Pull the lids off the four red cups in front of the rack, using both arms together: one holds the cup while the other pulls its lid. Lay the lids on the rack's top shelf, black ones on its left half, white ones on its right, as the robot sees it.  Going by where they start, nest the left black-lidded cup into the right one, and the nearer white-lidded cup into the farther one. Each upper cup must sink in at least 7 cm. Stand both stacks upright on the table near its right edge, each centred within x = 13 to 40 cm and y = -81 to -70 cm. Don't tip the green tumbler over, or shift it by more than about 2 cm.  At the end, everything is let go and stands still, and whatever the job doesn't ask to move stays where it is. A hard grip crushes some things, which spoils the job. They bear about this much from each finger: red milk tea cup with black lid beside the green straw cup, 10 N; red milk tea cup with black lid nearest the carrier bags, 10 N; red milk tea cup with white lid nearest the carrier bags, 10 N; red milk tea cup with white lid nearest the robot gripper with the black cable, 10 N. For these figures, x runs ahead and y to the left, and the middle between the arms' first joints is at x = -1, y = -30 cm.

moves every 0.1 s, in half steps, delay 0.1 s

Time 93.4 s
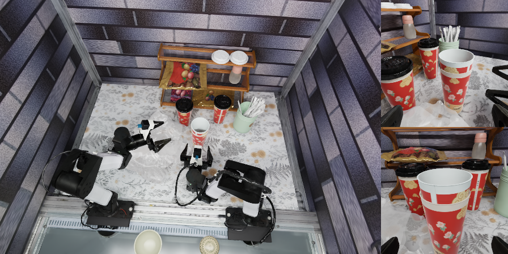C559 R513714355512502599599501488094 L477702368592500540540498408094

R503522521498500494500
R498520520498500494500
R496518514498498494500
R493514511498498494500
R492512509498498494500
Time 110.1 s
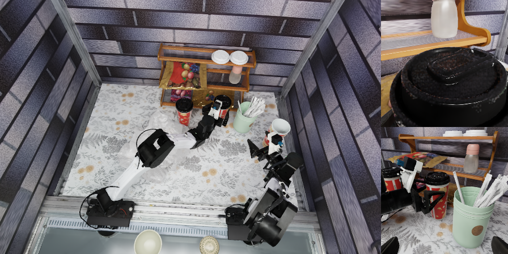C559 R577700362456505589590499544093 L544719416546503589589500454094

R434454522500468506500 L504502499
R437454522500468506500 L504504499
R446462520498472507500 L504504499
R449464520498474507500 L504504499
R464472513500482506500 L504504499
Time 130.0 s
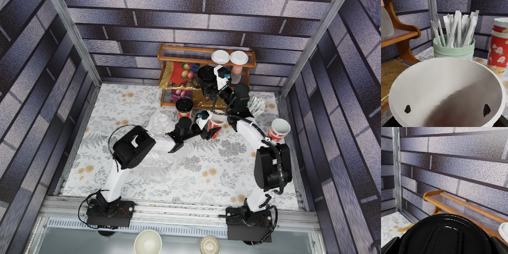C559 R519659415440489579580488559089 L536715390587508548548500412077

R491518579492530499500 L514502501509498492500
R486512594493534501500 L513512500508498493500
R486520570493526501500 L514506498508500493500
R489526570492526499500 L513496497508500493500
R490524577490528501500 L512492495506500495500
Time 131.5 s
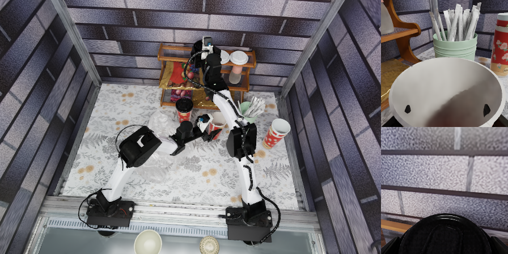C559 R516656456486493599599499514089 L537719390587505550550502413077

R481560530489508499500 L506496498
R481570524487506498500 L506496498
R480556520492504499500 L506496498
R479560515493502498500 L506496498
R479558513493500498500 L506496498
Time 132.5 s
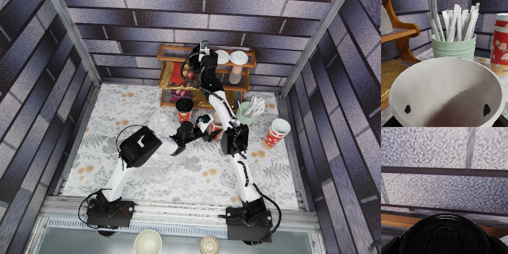C559 R516668462492500600600499508089 L538719390587505550549502413077

R483512502 L501496502
R483506499 L500496500
R483502499506498500500 L500496500
R483504499 L500496500
R482500497 L498496501
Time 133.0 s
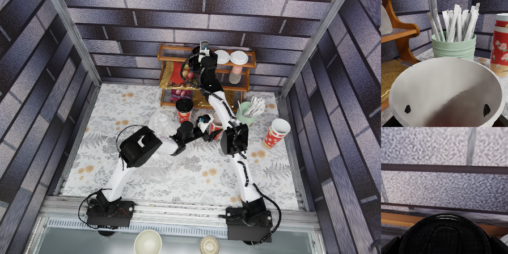C559 R516669463492500600600499508089 L538719390587504550549502413077

R483500499 L500496500
R482502497 L500496500
R483502499 L500496500
R482502497 L500496500
R482502497 L500496500
R483502499 L500496500
R483502499 L498496501
R483502499 L500496500
R483502499
R483502499 L498496501
R482502497 L500496500
R482502497 L500496500
R483502499 L498496501
R483502499 L500496500
R483502499
R482502497
R482502497 L500496500
R483502499 L500496500
R482502497 L498496501
R483502499503498500505 L500496500502500499518
R482502497503498500505 L500496500502500499518
R482502497 L500496500500500500511
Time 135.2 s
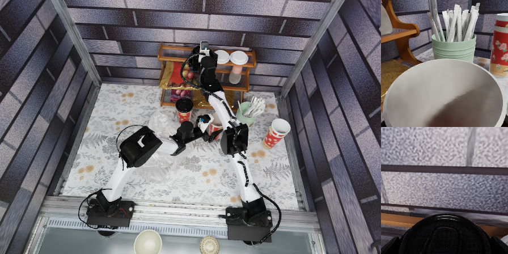C559 R516669463492499600600499508092 L538719390587504550549502413089

R482502497
R483502499
R483502499
R482502497
R482504497
R484490485 L482496492
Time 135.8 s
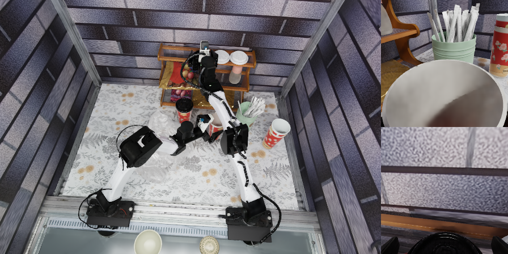C559 R516669463492499600600499508093 L538719390587504550549502413094

R485474470 L466494482498500501500
R488452455 L440490467498500504500
R489424444508498503500 L424474460498500504500
R489420454512498505500 L437458470
R491432450514496504500 L434450478
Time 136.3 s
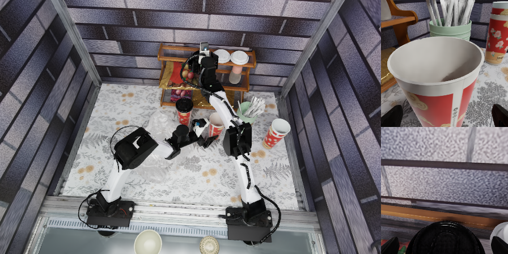C559 R516667458492503600600498509093 L531722384586511549550501413094

R494456447511496504500 L426456479504502499500
R492480454507496502500 L433472481
R492478451508494503500 L433456486502506499500
R493478446511494504500 L433450489502510499500
R495484436510492502500 L420450487500510500500
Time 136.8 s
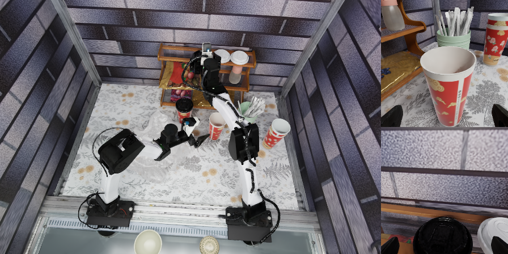C559 R518665450491504600600498509093 L519714381586509550550502413094

R497482426512490505500 L419448488499512498500
R496482419512488505500 L423450487499514498500
R495484423512488505500 L435464485497514500500
R492486420512488505500 L437470485496514501500
R492494417512486505500 L439472484494516502500
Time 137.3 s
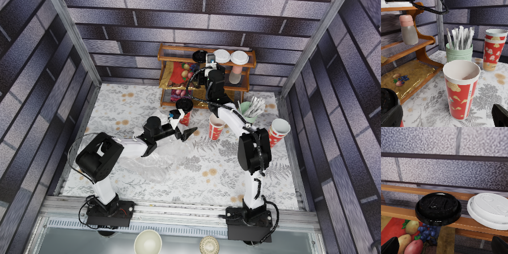C559 R522669437489506599599498511093 L504700382588504547547503412094

R494506413511486504500 L436470484494516502500
R493508411511486504500 L432466485493514501500
R490508411512486505500 L432464485493516501500
R487510411511486507500 L430464486493516501500
R485498434511488507500 L449480486491514502500
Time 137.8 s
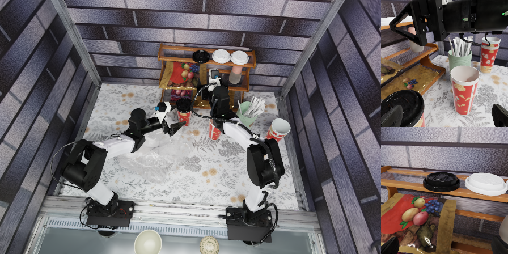C559 R524675420484507598599498516093 L491690383590502544543503410094

R482502436511490504500 L451472486492516499500
R481510432511490504500 L448460489493516498500
R479528418507490502500 L432444495495516497500
R481516435507492502500 L447452490497514497500
R473512441508494503500 L456456485495516497500
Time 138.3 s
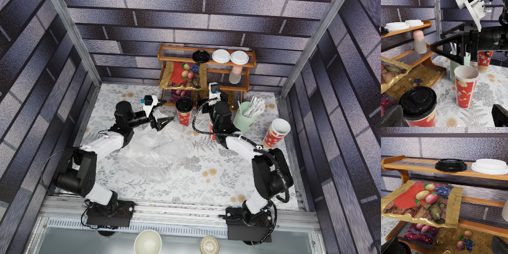C559 R523682407479507597598499521093 L479682385592502540540502408094

R469516439510496505500 L457466484493516498500
R463534429508496503500 L447460490492514497500
R472526445505498503500 L457464490493510498500
R472524452508500503500 L467468486495512497500
R471524457510502505500 L473474484493512498500
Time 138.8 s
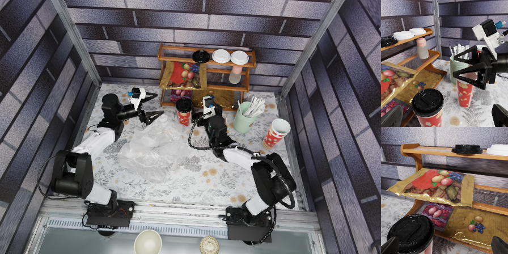C559 R516689396475508596597498525093 L471675385594500535535501406094

R461538449507502505500 L467474489493510498500
R458554457507500505500 L472478489493508498500
R463570469505502503500 L481484487493506498500
R475570480 L488492486494506500500
R476570484 L491494489494504500500
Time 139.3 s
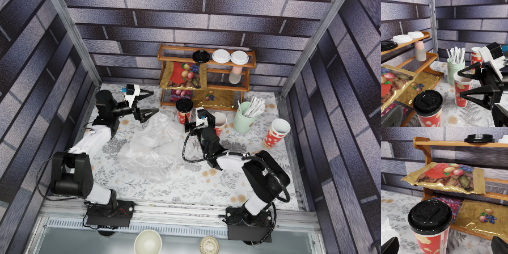C559 R509699388474507596597498526093 L467671385595500532532500405094

R475560490507502505500 L491492489
R474560491507500505500 L491492492
R482544489507500505500 L491492492
R487534490507498505500 L491492492
R486526493507498505500 L491492492
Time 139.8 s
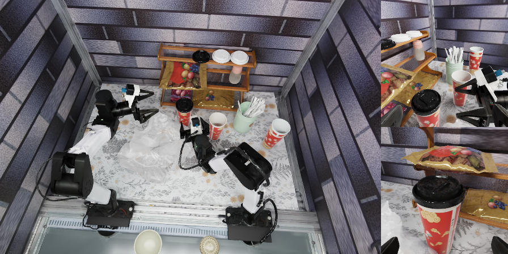C559 R504711388475507597597498525093 L467671385595500531531499405094

R486532496504498505500 L491492492
R485532495 L491492492
R486520499 L491492492
R485508505505498503500 L493492492
R485502510505498503500 L498494494
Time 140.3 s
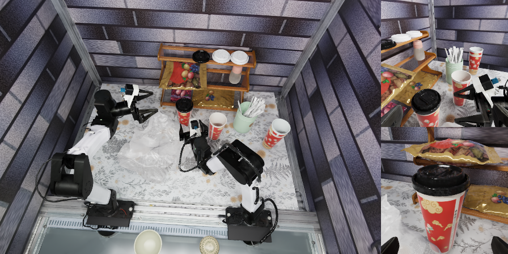C559 R503717388475507597597498525093 L466671384595500531531499405094

R486504512505498503500
R489508512
R488510508
R491508502
R494506500
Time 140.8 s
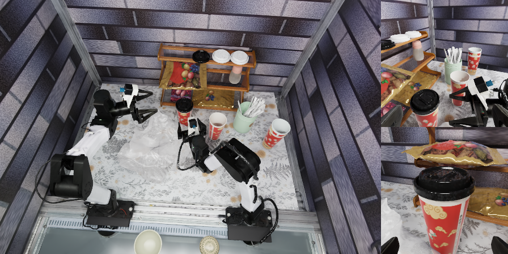C559 R501717391475505597597499525093 L466670384595500530530498405094

R496506498
R496506498
R496506498
R496506498
R497506500
R497502500
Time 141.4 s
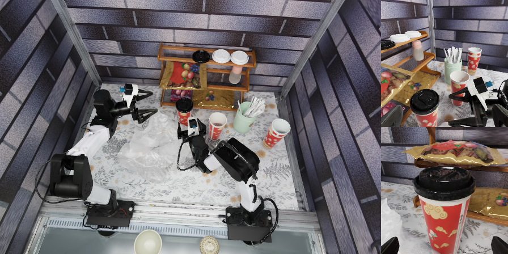C559 R501718391475504597597499525093 L466670384595500530530498405094

hold
hold
hold
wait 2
R496506517
R493512535
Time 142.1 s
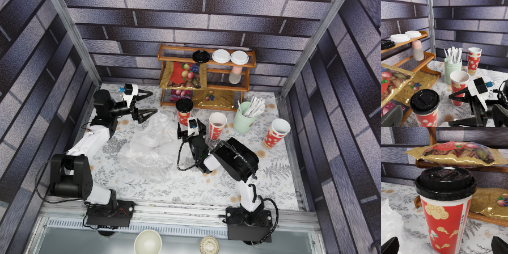C559 R501718391474504596597500526093 L466670384595500530530498405094

R490514553
R488514557
R490512540
R489514533496498495500
R488516529493498495500
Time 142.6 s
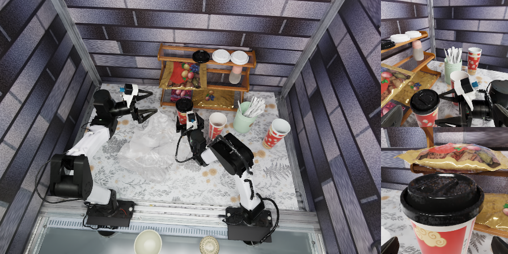C559 R499718401475501597597501525093 L466670384595500530530498405094

R489518533493500495500
R492518528493500495500
R495520522493500495500
R497520518495500494500
R494516518495500494500
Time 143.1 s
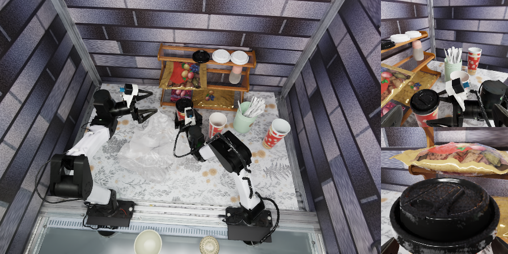C559 R497718406474501597597501526093 L466670384595500530530498405094

R494514518496500495500
R494514518495500497500
R497514515495500497500
R501516510493500495500
R501516504496500495500
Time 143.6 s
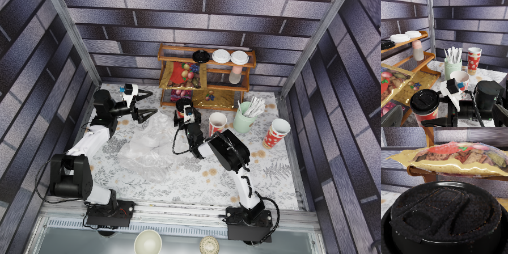C559 R496719410474501597597501526093 L466670384595500530530498405094

R500514503496500495500
R500514503
R500510503
R501508502
R501508502
R501508502
R501508502
R501508502
R501508502
R501508502
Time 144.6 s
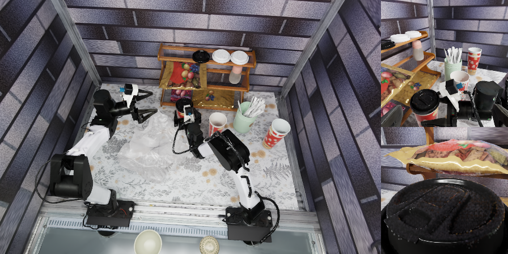C559 R496720410474502597597500526093 L466670384595500530530498405094

R501506502
R500504500
hold
hold
hold
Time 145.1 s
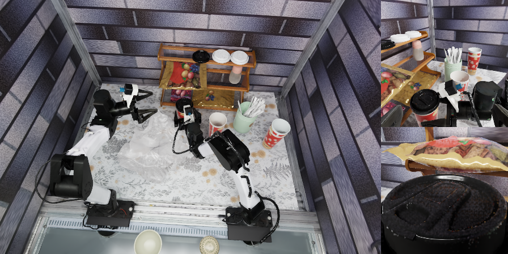C559 R496720410474504597597499526093 L466670384595500530530498405094

hold
R500500500500500500482
R500500500500500500482
R500500500500500500491
hold
hold
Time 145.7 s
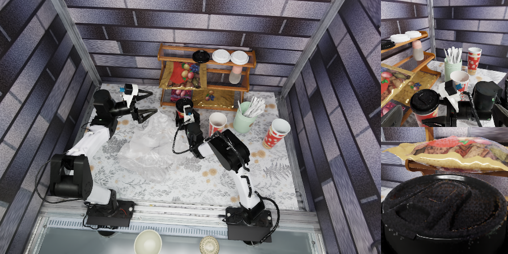C559 R496721410474504597597499526078 L466670384595500530530498405094

hold
hold
hold
hold
hold
R500500500500500500504
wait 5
R500500500500500500494
R500500500500500500494
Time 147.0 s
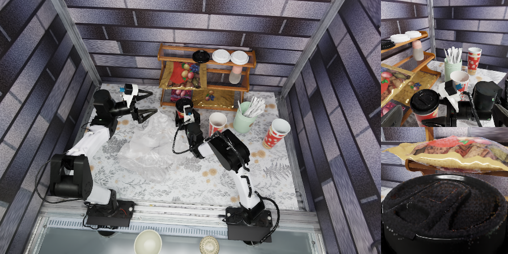C559 R496721410474504597597499526080 L466670384595500530530498405094

hold
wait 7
R500478500
R500458500
R499432498500496500500
R498408494501494502500
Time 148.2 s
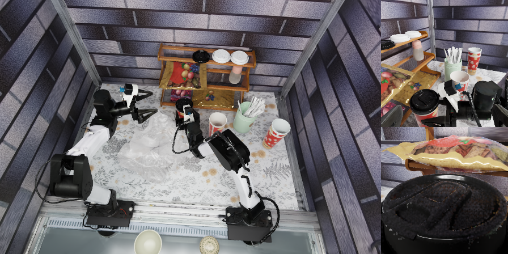C559 R496720410474505596597499526078 L466670384595500530530498405094

R493394485504480505500
R486394475504468505500
R481410466503458503500
R476432457501450502500
R473450450499444498500
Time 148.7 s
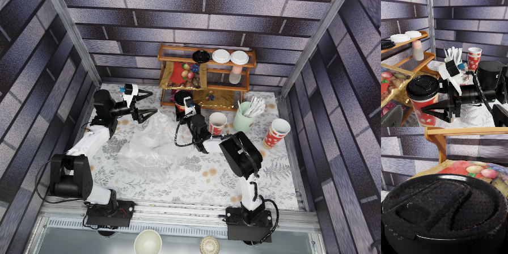C559 R494704408461504592592500539078 L466670384595500530530498405094

R469456445499442498500
R469452442500440500500
R466446439501440502500
R468444438501440502500
R468442438501440502500
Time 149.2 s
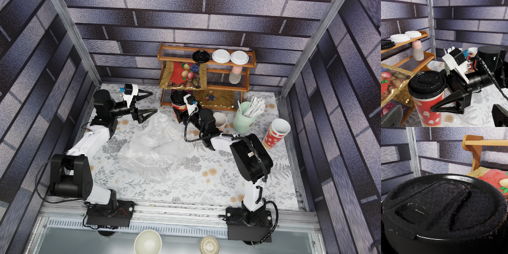C559 R490698402434505575575501566078 L466670384595500530530498405094

R469436439503440503500
R471426441505442503500
R474428446507450505500
R480434449507456505500
R486446459505468503500
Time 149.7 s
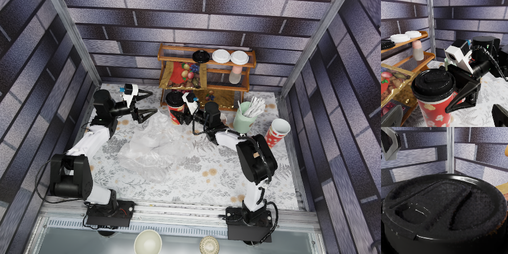C559 R486692395414506550550503586078 L466670384595500530530498405094

R491454468505478503500
R498460476505486503500 L494504502
R500462482507492502500 L490506503
R501460486508494503500 L501510507
R504460489508498503500 L515514511
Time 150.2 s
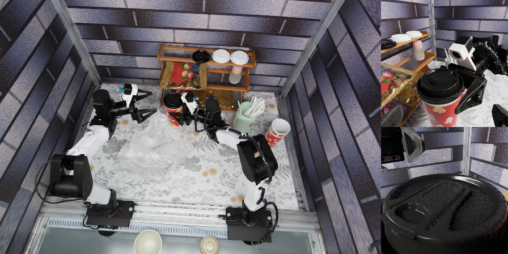C559 R484691392408507540540505592078 L465670384595500531531498405094

R503458492508498503500 L519516513
R503458492508498503500 L523518515
R503458492508498503500 L526516515
R503458492510498505500 L526510515
R503458492510500505500 L524510516
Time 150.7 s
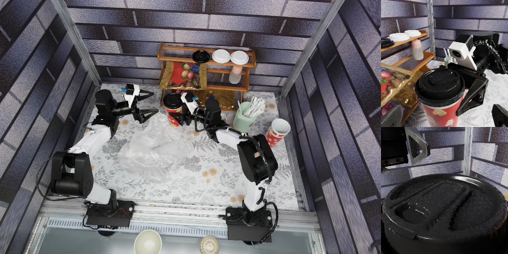C559 R484691392408507539539504592078 L467672385595500530530498405094

R503458492510500505500 L523510517
R503458492510500505500 L524512516
R503458492510500505500 L520512514
R503458492510500505500 L513510512
R503458492510500505500 L510510512
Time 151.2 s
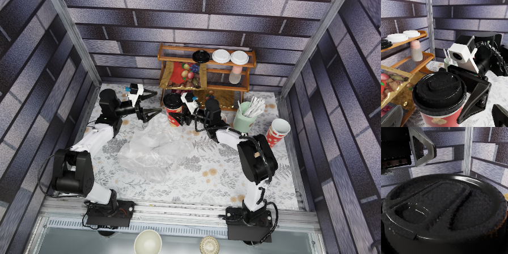C559 R484690391408507539539504592078 L470672386596500530530498405094

R503462492507500505500 L509510511
R503472495505500503500 L509510511
R502486499 L508510509
L508510509
L509510508
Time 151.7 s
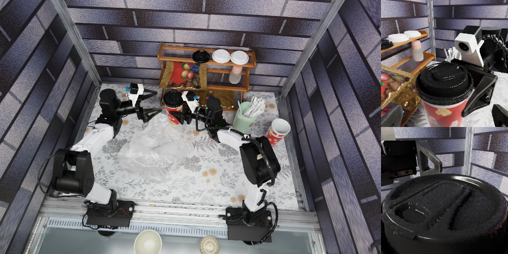C559 R484686390408504539539502592078 L470672386595500530530498405094

L509510508
L508510509
L509510508
L509510508
L508510509
L509510508
L509510508
L509510508
L509510508
L509510508
L507510508
L502506506
L501502504
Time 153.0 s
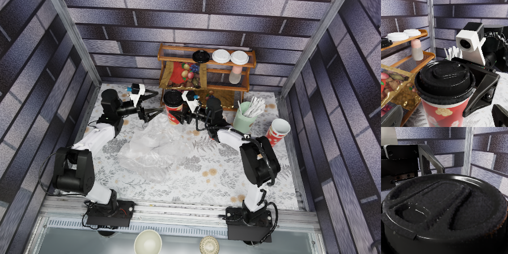C559 R484685391408504539539502592078 L471673387595501530530497405094

hold
hold
L516500507
L530500511
L544500515
L546502516
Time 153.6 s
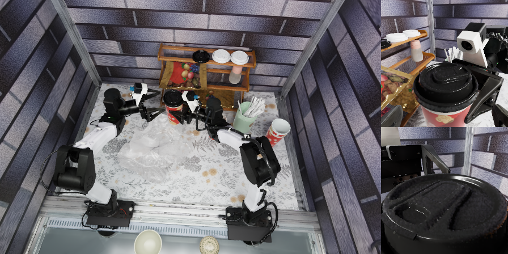C559 R484685391408504539539502592078 L475673388596500530530498405094

L529502515
L523502515
L520502514
L525500513
L519502510
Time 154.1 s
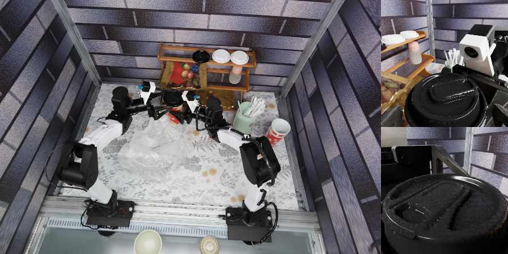C559 R484685391408504539539502592078 L481673390595500530530498405094

L515502508
L512504508
L515502508
L518504508
L518504508
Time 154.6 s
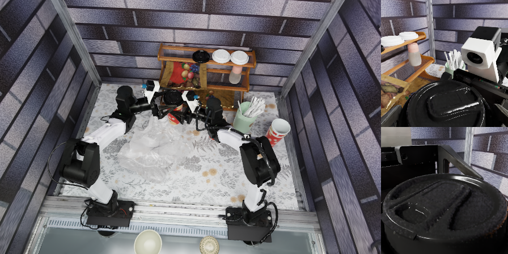C559 R484685391408504539539502592078 L485673391595500530530498405094

L511504507
L505504503
L500504503
L500504503
L501504502
